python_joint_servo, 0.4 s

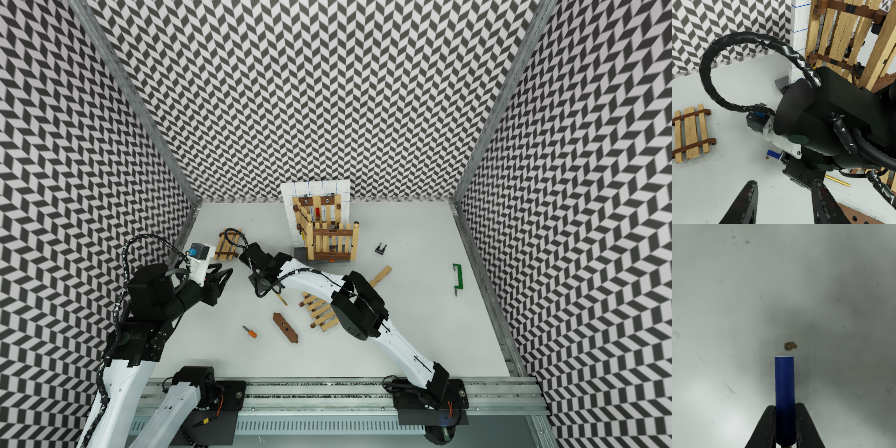R joints 58 141 122 -39 7 13, 336 195 55, 38 37 -85, 68 -74 -2, 11. L joints -1 37 47 -37 19 11, 245 239 269, 82 -36 -45, -41 -91 0, 32. Camera -113 -59 887, 63 1 -77, 0 -100 -1
right.servo_j([1.015, 2.458, 2.130, -0.684, 0.128, 0.236])
right.gripper.move(0.011)
left.servo_j([-0.026, 0.648, 0.814, -0.642, 0.334, 0.184])
left.gripper.move(0.032)

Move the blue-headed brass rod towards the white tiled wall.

right.servo_j([1.018, 2.484, 2.132, -0.673, 0.152, 0.235])
right.gripper.move(0.000)
left.gripper.move(0.031)
